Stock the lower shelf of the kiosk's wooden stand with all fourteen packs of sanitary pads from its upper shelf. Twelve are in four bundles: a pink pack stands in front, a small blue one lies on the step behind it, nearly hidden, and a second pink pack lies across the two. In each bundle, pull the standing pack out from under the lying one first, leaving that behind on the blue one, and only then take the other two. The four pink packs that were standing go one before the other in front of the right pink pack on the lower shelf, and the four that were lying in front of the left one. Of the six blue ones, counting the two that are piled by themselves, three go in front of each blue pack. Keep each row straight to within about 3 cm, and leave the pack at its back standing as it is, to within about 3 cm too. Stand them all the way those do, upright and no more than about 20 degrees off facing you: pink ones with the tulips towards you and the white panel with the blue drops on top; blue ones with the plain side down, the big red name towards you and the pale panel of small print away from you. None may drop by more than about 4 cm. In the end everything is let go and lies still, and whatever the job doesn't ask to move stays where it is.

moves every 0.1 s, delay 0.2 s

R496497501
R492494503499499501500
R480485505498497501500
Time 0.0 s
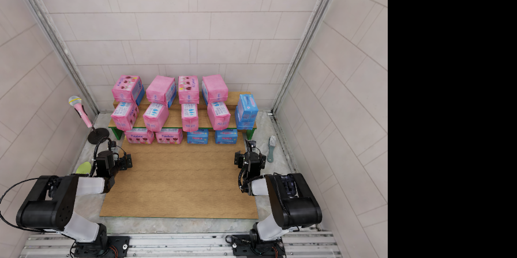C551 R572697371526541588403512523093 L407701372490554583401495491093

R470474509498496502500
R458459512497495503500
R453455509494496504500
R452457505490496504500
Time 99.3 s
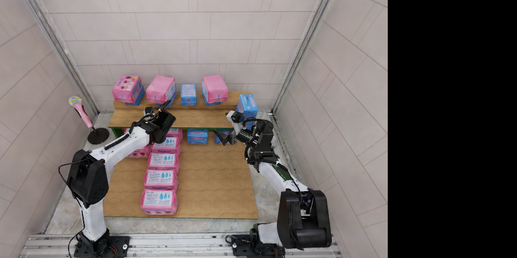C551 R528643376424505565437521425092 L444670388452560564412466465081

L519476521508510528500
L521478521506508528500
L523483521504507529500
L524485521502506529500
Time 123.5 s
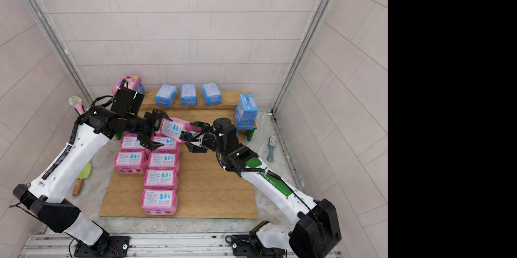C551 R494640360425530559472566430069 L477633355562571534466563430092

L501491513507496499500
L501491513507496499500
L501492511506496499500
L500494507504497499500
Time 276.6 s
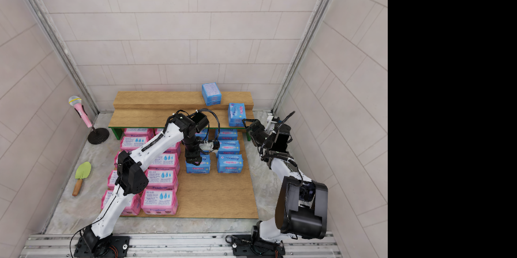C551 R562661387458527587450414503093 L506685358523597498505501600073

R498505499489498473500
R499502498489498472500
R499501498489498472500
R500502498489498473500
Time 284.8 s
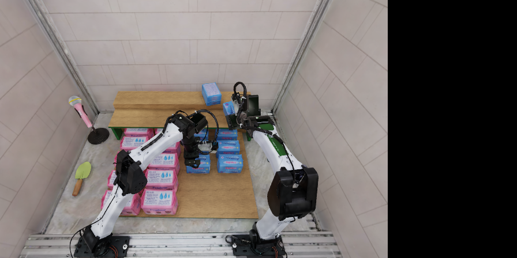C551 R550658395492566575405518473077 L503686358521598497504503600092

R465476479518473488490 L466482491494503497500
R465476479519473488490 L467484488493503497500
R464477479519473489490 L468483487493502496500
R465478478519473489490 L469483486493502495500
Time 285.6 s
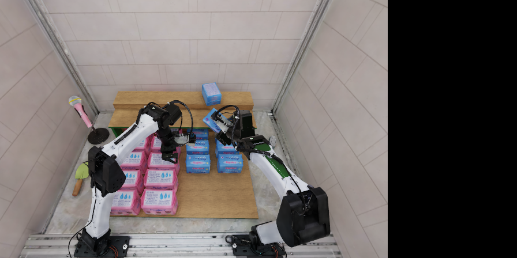C551 R534659382470556577433546441077 L482677358524597491502509600092

R465484473518474490490 L485469489496496488500
R466486472518474490490 L489468489496495487500
R466488471518474490490 L491470488494495487500
R466488471519473490490 L490474487493495487500
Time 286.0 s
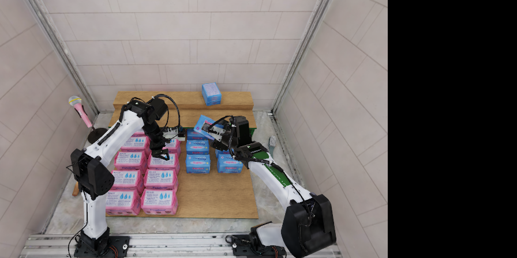C551 R524659375457551574458562433077 L473667357533594493497509600092

R466488470519473490490 L490476484492494487500
R467489469519473491490 L491476482492494486500
R467490468519473491490 L495473482492494485500
R468491467519473491490 L498470484493493485500
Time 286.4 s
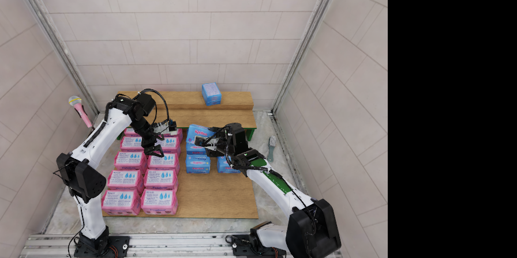C551 R515660367446549568482573434077 L468659355543590493491512599092

R468491467518474491490 L502470485493493485500
R469492467518474492490 L504471485492492485500
R470492467518474492490 L507475485491493485500
R471494467518474493490 L509478486491493485500
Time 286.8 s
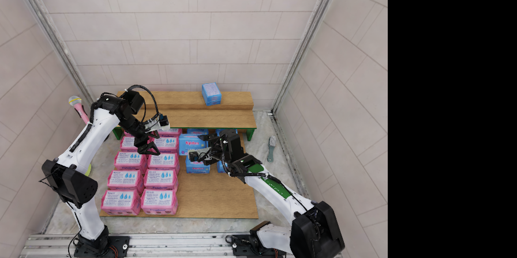C551 R506662359435547560506582442077 L466651352554584494486515598092

R474493470517477494490 L516488487490494485500
R477492473515479495490 L522496490490495485500
R484490480511485498490 L520498495492497488500
R489490485509489500490 L520500499494498490500
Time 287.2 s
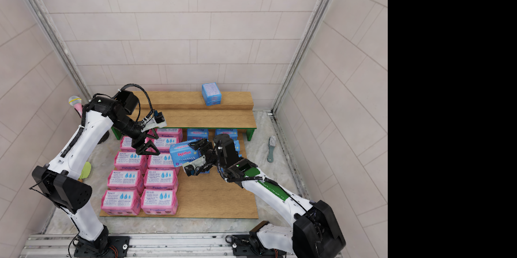C551 R499663353428547551524586455077 L467646349563578494482522596092

R492490488507492501490 L520500500496500492500
R492490488506493501490 L519504498496500494500
R493491488505493502490 L517502498497500494500
R494491489504493502490 L515502499497500495500
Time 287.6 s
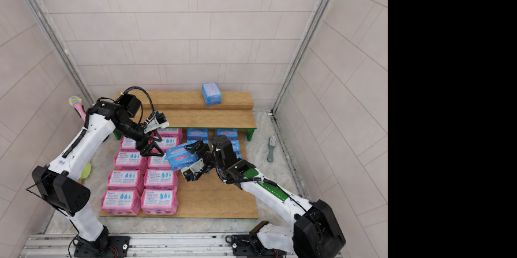C551 R496663350425547548532588464077 L471648348568573491480530593092

R495491490503494502490 L512499499498501495500
R495491490503495502490 L512499498499501495500
R495491490503495502490 L513501497498501495500
R495491490503495503490 L512502496498501496500
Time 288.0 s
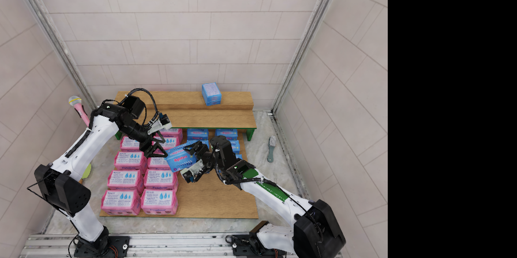C551 R495663349425546546534588467077 L474650348569572491480531593092

R495491491502496503490 L511498497499501496500
R496491491502496503490 L508495498499501496500
R496491491502496503490 L506494498499501496500
R497492492502496503490 L506495497499501496500
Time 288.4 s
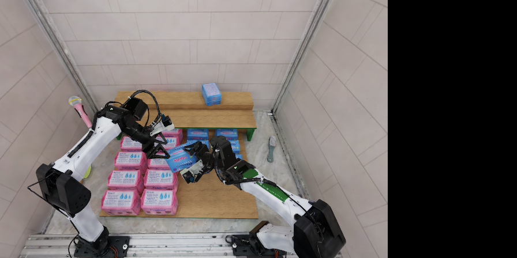C551 R495663348424546546534588467077 L476652348569571490480532593092

R497494495502497502490 L506495497499501496500
R498497497 L505495498499501496500
L504497498
L502498498
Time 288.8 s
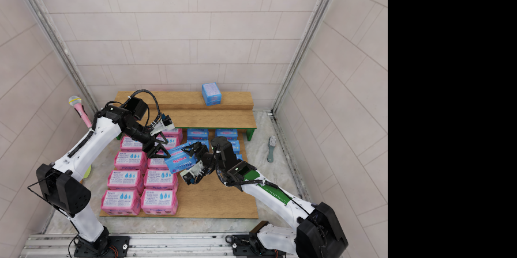C551 R494661347422544544533590470077 L477651348571570490481533593092

hold
hold
hold
hold
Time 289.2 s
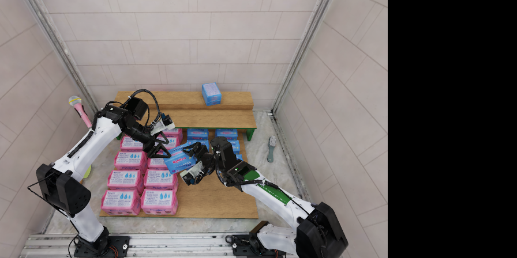C551 R494661346421543544533590471077 L478650347572568489482534592092

hold
L502504500
L505507499
L512512499501500501500
L516515500
L516514502
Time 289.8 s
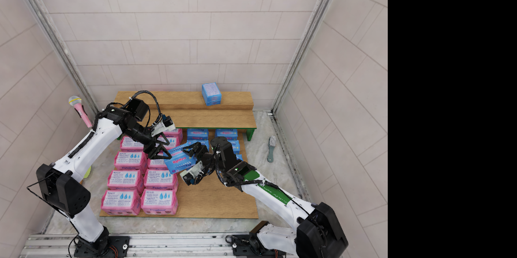C551 R494661346421543544533590471077 L479652346572568488483534592092

L513513505503498501500
L509510507503497502500
L507509507503497502500
L506508507503498502500
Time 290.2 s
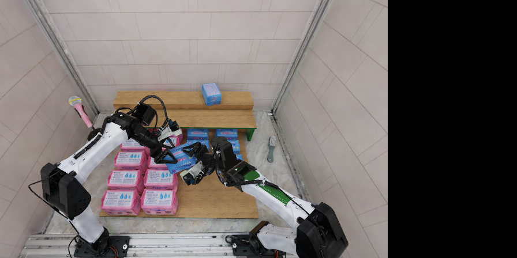C551 R494661346421543544533590471077 L484656344572568486485536592092

L505509507503498502500
L503507507503498502500
L503508507503498503500
L503509506503498503500
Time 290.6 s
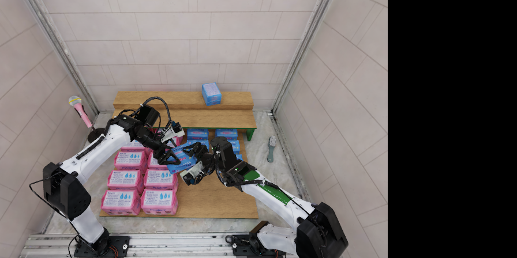C551 R494661346421543544533590471077 L487658344573567486485535592092

L502508506502498503500
L500508506502498503500
L499505507502498503500
L498505507502498503500
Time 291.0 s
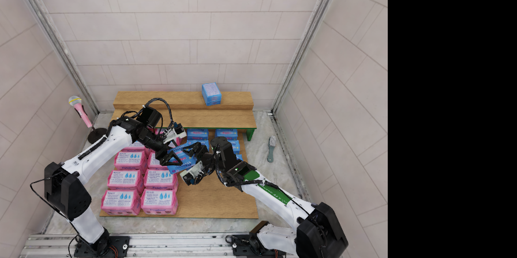C551 R494661346421543544533590471077 L488659344573567487485535592092

L498505506502498503500
L498505506502498503500
L498505505502498502500
L499504504
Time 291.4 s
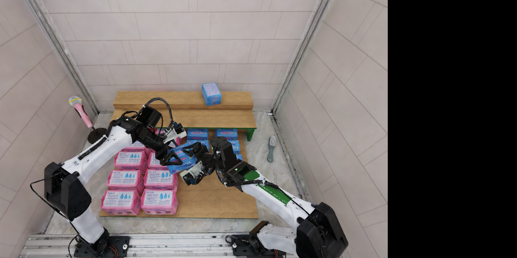C551 R494661346421543544533590471077 L488659345572568488484534593092

L499503502
hold
hold
hold
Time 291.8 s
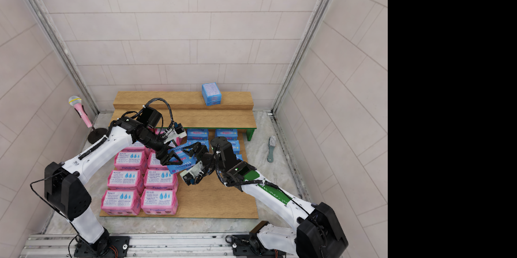C551 R494661346421543544533590471077 L488660346572569490482532593092

hold
L500500499499500500460
L500499499499500500460
L500499500500500500460
L499500502501500501460
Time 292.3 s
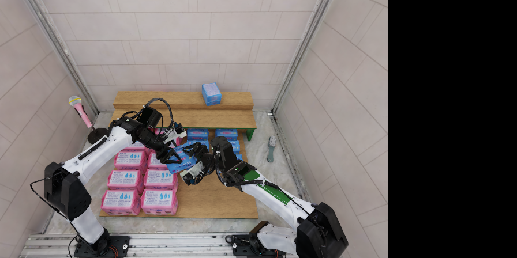C551 R494661347422543545533590471077 L488660345572569489482533593066

L499500502501500501460
L499500502501500501460
L499501502500500501460
L499500502
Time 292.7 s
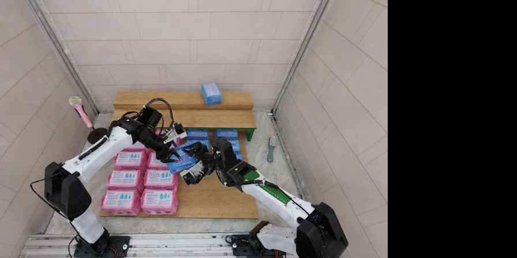C551 R494661347422543545533590471077 L488660345572569489483533593057

hold
hold
hold
L500502501
L500502501
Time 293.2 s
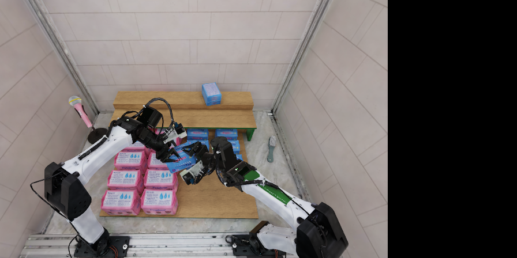C551 R494661347422543545532590471077 L488660345571569489482533593057

L500502501
L500502501
L500502501
L500502501
hold
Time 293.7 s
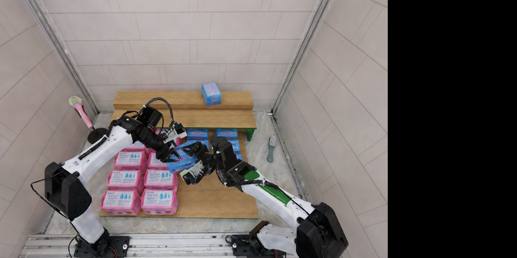C551 R494661347422543545532590471077 L488660345571569489482533593057

hold
hold
hold
R500500500500499500517
R500500500500499500517
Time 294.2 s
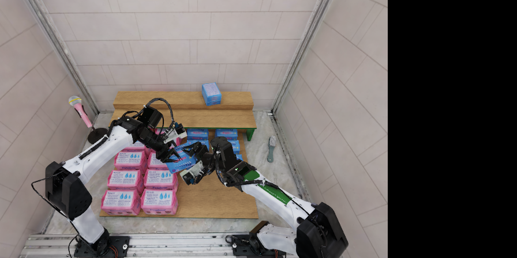C551 R494661347422543545533590470077 L488660345571569488483534592057

R500500500500500500516
R502499504 L502497499
R502499506500504500500 L503495497
R502499506500504500500 L503495496
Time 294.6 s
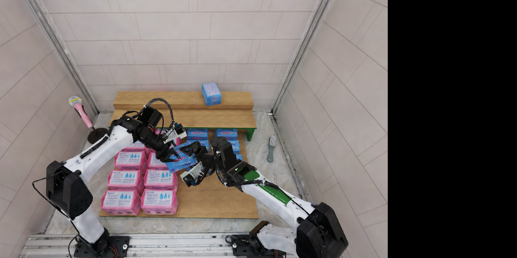C551 R493661345420543541534590471092 L487661346570571489482532593057

R504498505500504500500 L503496496
R506497503500504500500 L503496496
R514492497 L502496497
R522489492 L501496497
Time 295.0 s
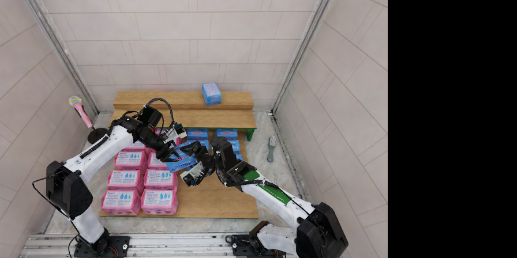C551 R493661345421544542534590471092 L487661346570570490482532593057

R530487487 L501497496500500499490
R534489483 L499498496
R536490483498501501500 L497500493503501505490
R538491483497501502500 L497501491505502508490
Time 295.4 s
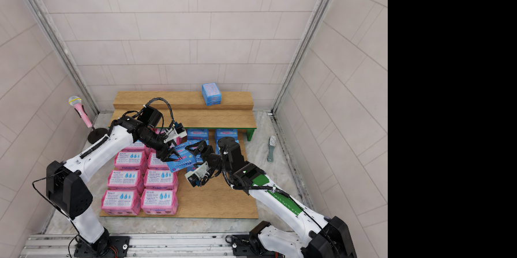C551 R500656343422542546532590471093 L488660346572569489483533593057

R528500487495500501500 L497501491505502508490
R528502489493502503500 L503499490508504507490
R530501490492503506500 L508497490511505506490
R537496491493506509500 L514496488513507506490
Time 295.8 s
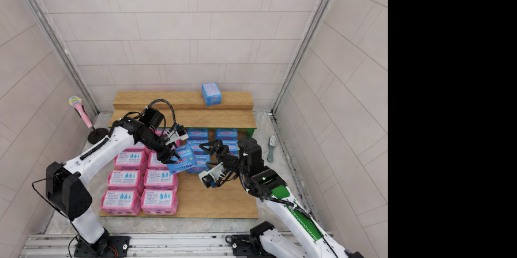C551 R512648340422538550527592472093 L489661344569572489483531593057

R538492495493508512500 L523499487515509507490
R535491500491508515500 L529503489517510507490
R525495502490506513500 L526503494516508506490
R521497511489506515500 L527511499515507506490
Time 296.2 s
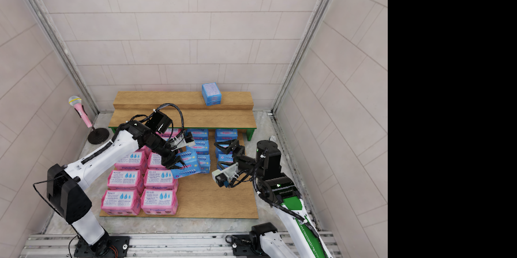C551 R525644339425531559515594469093 L494662337564576489489523597057

R520496520489506516500 L526520503514505507490
R518495522491506515500 L524523506512504507490
R517497530491508515500 L519532505511505509490
R514494534492508516500 L512537506512505510490
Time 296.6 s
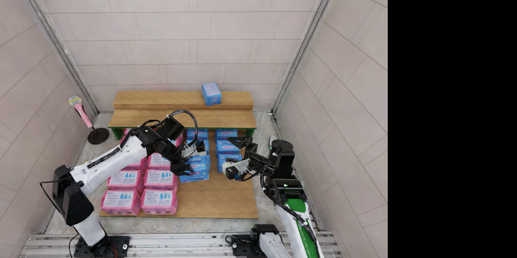C551 R534642343428526564499592461093 L503664333559580491498513599057

R512494533493507515500 L507535507511504510490
R509497538492510517500 L502542508509503510490
R505497541492511518500 L499546511508502509490
R503495532495510514500 L498538511507501507490
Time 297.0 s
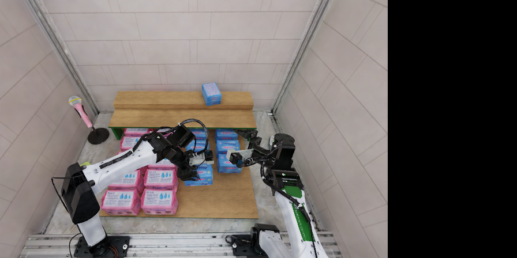C551 R538643353430524568483586452093 L507672331553584494502506600057

R498499535494511516500 L499539512506501505490
R493502538492512518500 L502539514506501503490
R490507545490514521500 L502544515505501502490
R491510548489516522500 L502547516504501503490
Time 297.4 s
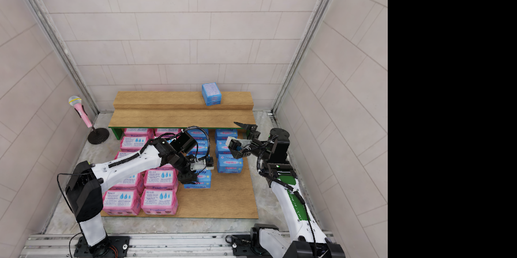C551 R539643361433520571469580449093 L506681332549587495503504600057

R495506549491518523500 L501538514504501502490
R499503550493519524500 L501528514505500501490
R503496538497515518500 L500517513505500501490
R505493539499515518500 L500512511504500501490
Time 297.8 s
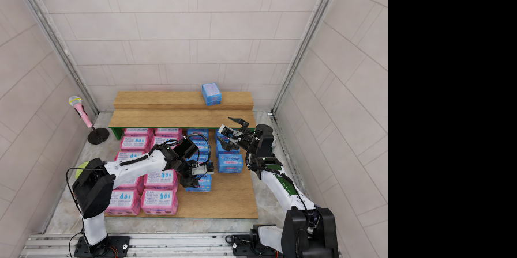C551 R533650375438518577448563443093 L507694333548588495504503600057

R505490542500515519500 L498512509503500502490
R503491535500512516500 L497512508503500503490
R503499537498513518500 L496512507502500503490
R503500539498514520500 L496512506502500504490
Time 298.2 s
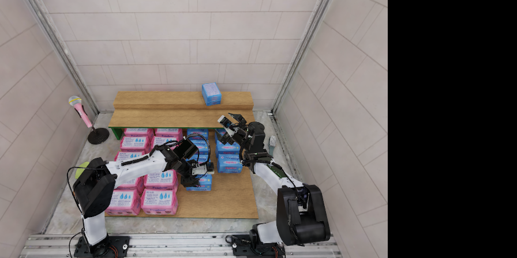C551 R533653386446514583432550447093 L508694335550587497504501600057

R502497533500512516500 L496511506502500504490
R502502534499513518500 L497507504502500503490
R502503535499514520500 L498502503
R499504543499515523500
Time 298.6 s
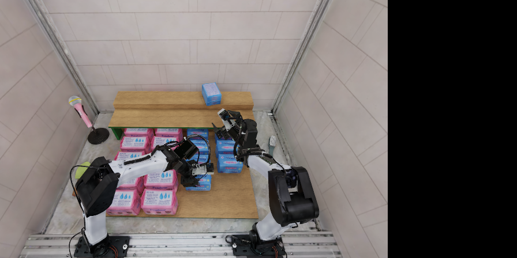C551 R533657396454512588420537453093 L507697336547588497505500600057

R498507543498516524500
R501502531499513519500
R502498527501512517500
R502495525502511515500
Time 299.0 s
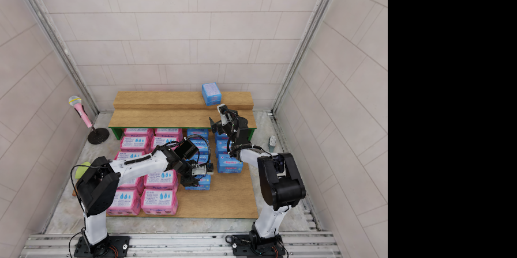C551 R531661406462510592411521461093 L507698336546589499505499600057

R501497525502510514500
R499501522501508511500
R500501518501507509500
R500499517502506507500
